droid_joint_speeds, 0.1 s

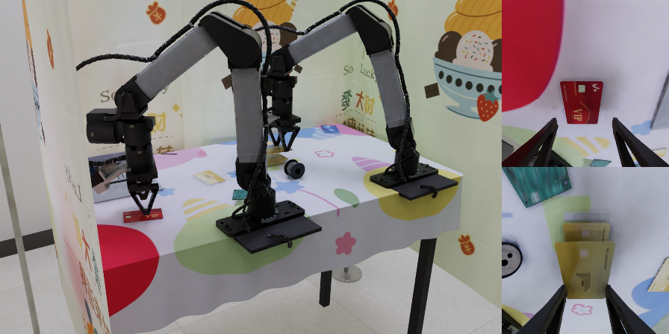R joints 38 109 78 -60 0 -48, 271 -19 50, -1 -1 -100, 100 -7 -1, 52. L joints 53 93 56 -53 1 -20, 159 438 33, 0 -2 -100, 95 -30 0, 75. Camera -823 785 523, 78 -50 -37, -54 -84 0

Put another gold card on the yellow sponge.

[0.04, 0.11, 0.02, 0.09, -0.01, 0.05, 0.49, 0.01, 0.09, -0.05, 0.16, -0.10, 0.04, 0.19]
